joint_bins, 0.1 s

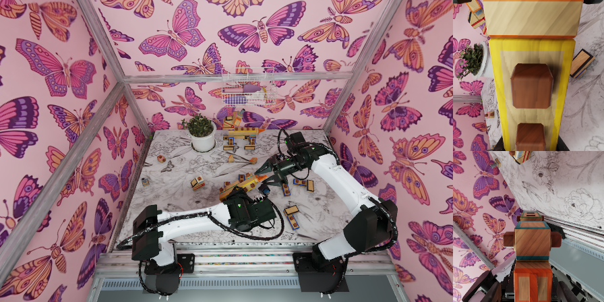R joints 20 88 82 -64 -57 52, 254 -68 257, -11 85 -52, -44 -51 -74, 48. L joints -76 92 77 -57 -57 -8, 221 20 214, 85 5 -53, -44 -51 -74, 31. Camera -121 59 908, 62 1 -79, -1 -100 -2

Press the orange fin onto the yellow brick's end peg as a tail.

128 128 128 128 128 128 140 128 128 128 128 128 128 0
